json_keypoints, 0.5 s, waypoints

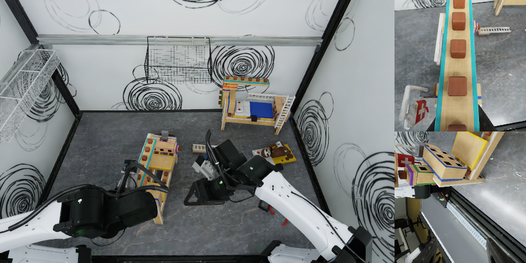R 145 -55 233, -11 69 -72, 29 -67 -69, 56. L 158 113 272, 71 -11 -70, -15 -99 1, 32. Camera -131 -49 897, 64 -2 -77, -1 -100 1
{"right": {"points": [158.2, -137.3, 319.2, 133.9, -29.3, 259.2, 156.1, -79.9, 207.2]}, "left": {"points": [73.1, 125.8, 355.4, 154.5, 86.9, 272.1, 162.0, 138.1, 271.7]}}

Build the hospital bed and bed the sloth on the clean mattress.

{"right": {"points": [158.2, -137.2, 319.2, 134.0, -29.4, 259.1, 156.0, -79.9, 207.3]}, "left": {"points": [72.9, 125.7, 351.0, 156.5, 102.7, 267.6, 159.5, 122.5, 267.4]}}
